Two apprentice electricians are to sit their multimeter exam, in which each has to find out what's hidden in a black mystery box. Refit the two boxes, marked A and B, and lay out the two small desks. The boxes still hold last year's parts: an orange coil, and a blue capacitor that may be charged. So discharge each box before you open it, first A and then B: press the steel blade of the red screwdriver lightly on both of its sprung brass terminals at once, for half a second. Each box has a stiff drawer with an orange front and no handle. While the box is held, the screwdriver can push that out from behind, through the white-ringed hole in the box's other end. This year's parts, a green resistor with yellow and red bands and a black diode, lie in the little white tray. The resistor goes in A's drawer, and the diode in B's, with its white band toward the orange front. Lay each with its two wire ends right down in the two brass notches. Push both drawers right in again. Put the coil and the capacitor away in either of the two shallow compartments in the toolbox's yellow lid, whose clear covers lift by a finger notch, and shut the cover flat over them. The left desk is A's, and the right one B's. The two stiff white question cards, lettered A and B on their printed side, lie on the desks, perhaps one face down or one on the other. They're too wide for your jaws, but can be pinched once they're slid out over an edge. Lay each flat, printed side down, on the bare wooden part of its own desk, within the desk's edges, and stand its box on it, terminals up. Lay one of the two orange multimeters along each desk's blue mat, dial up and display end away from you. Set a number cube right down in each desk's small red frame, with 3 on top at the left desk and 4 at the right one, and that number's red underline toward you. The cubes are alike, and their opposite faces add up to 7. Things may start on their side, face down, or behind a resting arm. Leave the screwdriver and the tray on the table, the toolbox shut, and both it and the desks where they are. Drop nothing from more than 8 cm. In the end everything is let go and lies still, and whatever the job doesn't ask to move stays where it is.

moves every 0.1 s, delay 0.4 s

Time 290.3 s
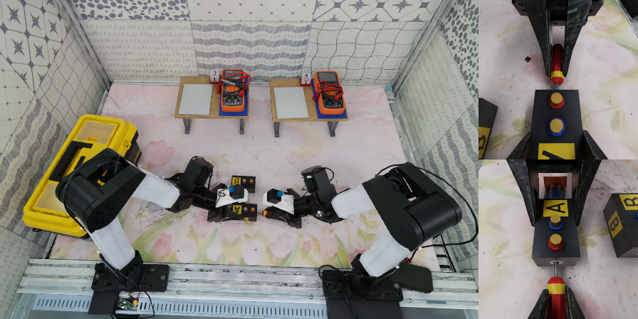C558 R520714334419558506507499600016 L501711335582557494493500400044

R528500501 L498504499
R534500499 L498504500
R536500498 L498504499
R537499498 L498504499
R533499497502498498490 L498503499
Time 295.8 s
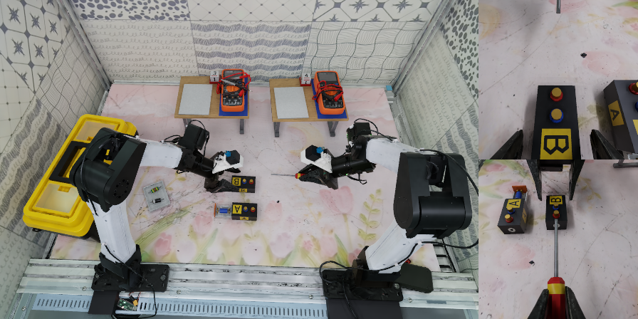C558 R544695355419558507508499600016 L498708360581559493494497400064

L503501499
L503501498
L502501497
L502502497
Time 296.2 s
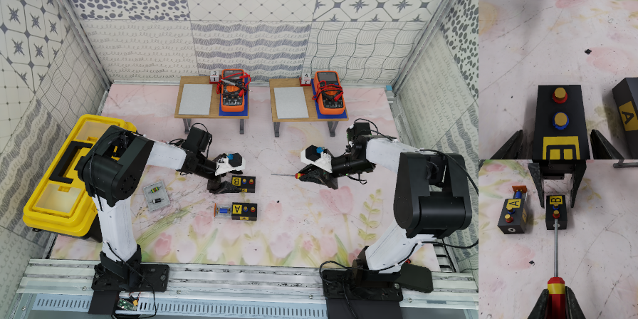C558 R544695355419558507508499600016 L499710360581558493492499400064

L500502497
L499502498500499501460
L498502499500499501460
L499501500500499501460
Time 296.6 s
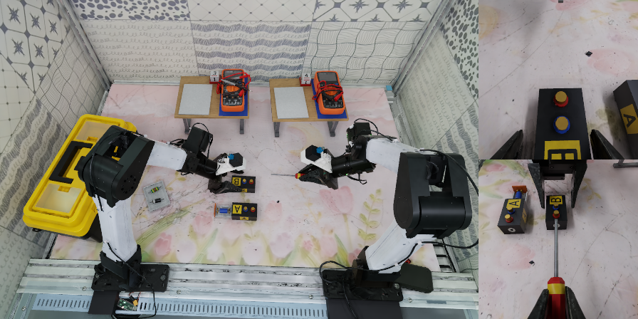C558 R544695355419558507508499600016 L500710360581558493492500400064

L499501500500499501460
L499501500501499501460
L499501500501499501460
hold
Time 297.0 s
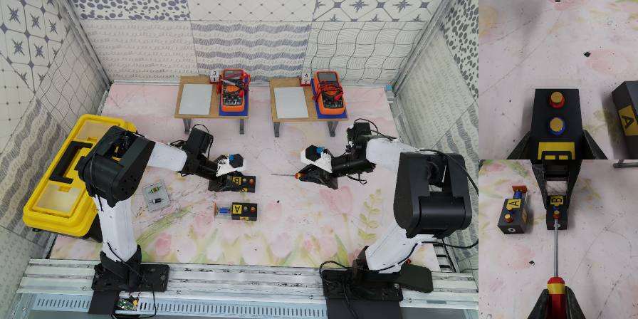C558 R544695355419558507508499600016 L500711359582558493492499400044

hold
hold
hold
hold
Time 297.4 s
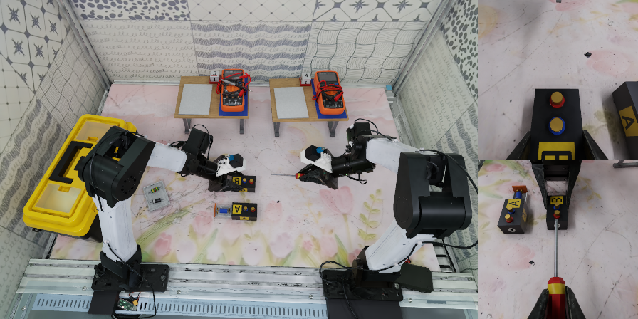C558 R544695355419558507508499600016 L500711360582557494493499400044

hold
hold
hold
hold
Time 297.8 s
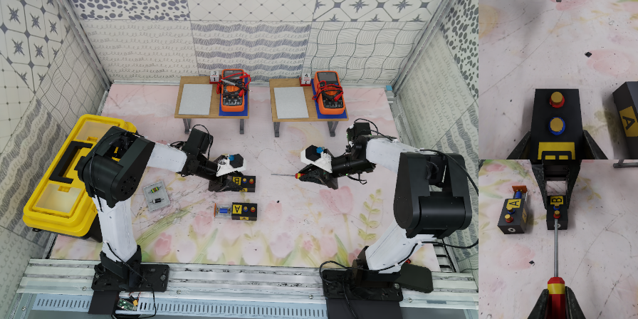C558 R544695355419558507508499600016 L500711359581558494493500400044

R477506502
R454511504
R440515506
R441516513502502500490
R459517521504506499490
R471517522505507499490
R483510519505507499490
R491503517505505499490
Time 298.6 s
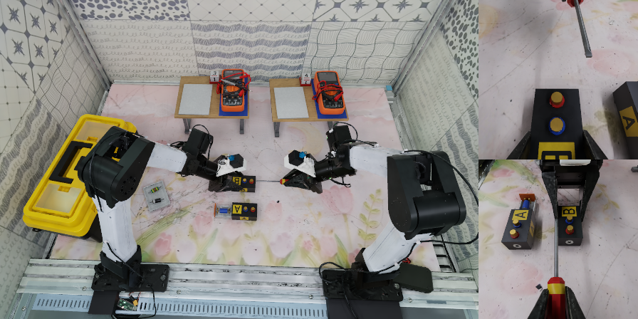C558 R528700352418557500502503600016 L500711359581558494493500400044

R496499514505504499490
R497499512505503498490
R497499510505503498490
R498500509504502498490
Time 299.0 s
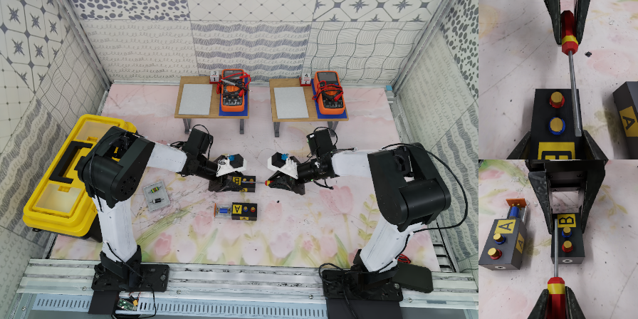C558 R522704355417556503506503600016 L500711359581558494493500400044

R498499507504502499490
R499499505
R499499503
hold
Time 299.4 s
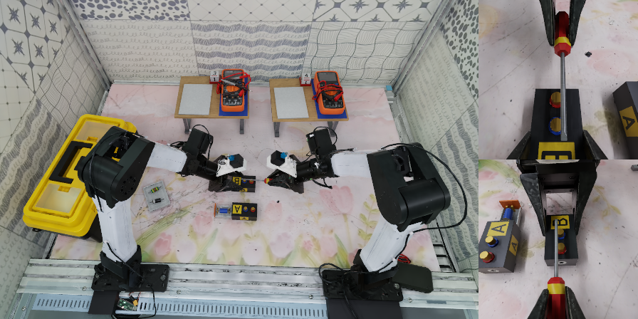C558 R522704357418557506508501600016 L500711359581558494493500400044

hold
hold
hold
hold
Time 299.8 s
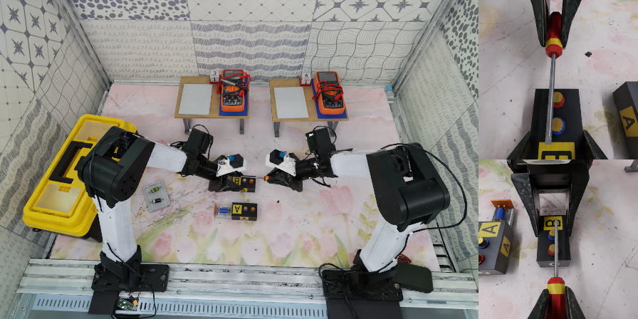C558 R522704358419557508509498600016 L500711359581558494493500400044

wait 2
R499500497
R499502495
R499501496
hold
R499496503
R499496503
R499496502
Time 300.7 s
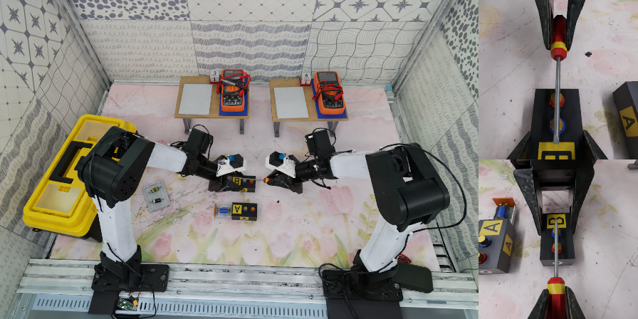C558 R522706356419558507509500600016 L500711359581558494493500400044

R500497502
R500497502
R500497501
R500498501
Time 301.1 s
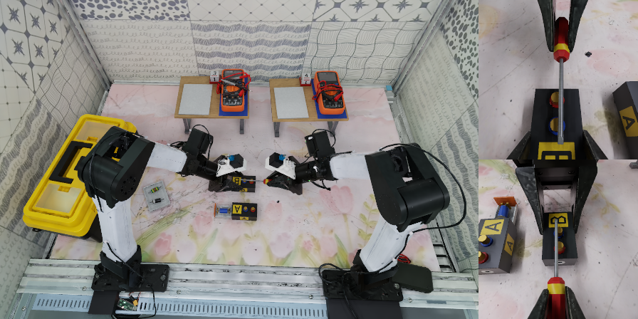C558 R521706356419558507509500600016 L500711359581558494493500400044

hold
hold
hold
hold
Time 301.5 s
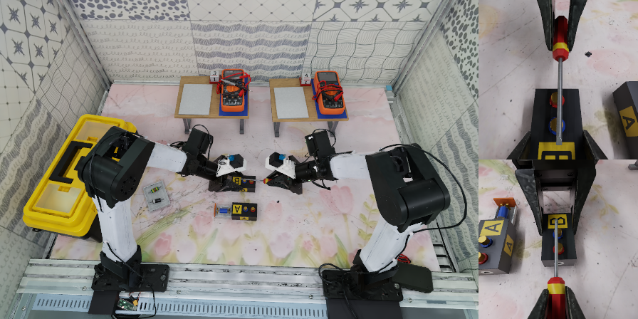C558 R521705357418557508509499600016 L500711359581558494493500400044

R500503501
R500505501
R500508501
R501511500
R501512499
R501513497497500499490
R502512496497500499490
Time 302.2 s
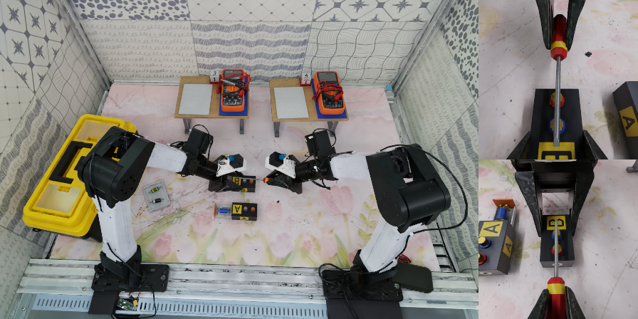C558 R521705357418557509509497600016 L500711359581558494493500400044

R502511496496500499490
R502511496496500498490
R502511496496500498490
R502510497497500499490
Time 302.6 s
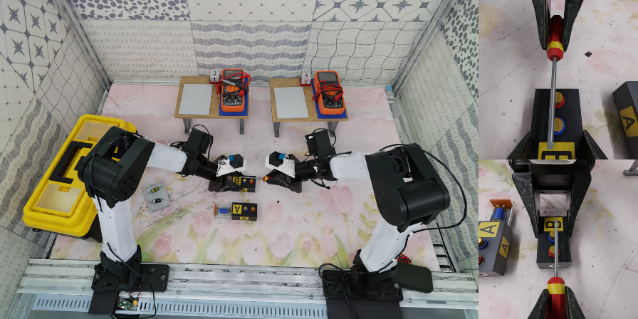C558 R521705358418556510509496600016 L500711359581558494493500400044

R501507497
R501504498
R501502499
R501502499
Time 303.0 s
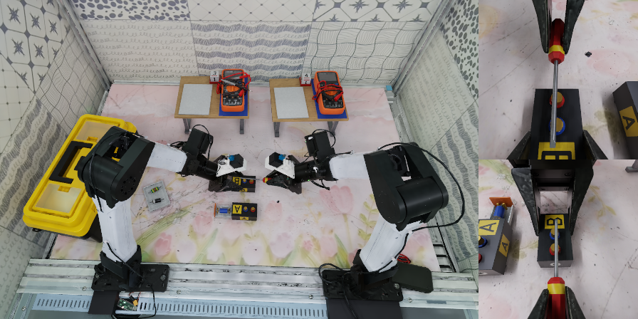C558 R521707357418557509509498600016 L500711359581558494493500400044

R501502499
hold
hold
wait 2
R503491501500498500490
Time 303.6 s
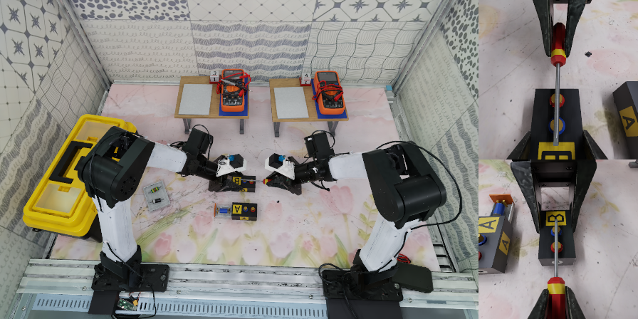C558 R521707357418557508509499600016 L500711359581558494493500400044

R506483503501497500490
R519481503501497500490
R531480503502497501490
R542484501502498501490
R546487498503497502490
R533499497503495503490
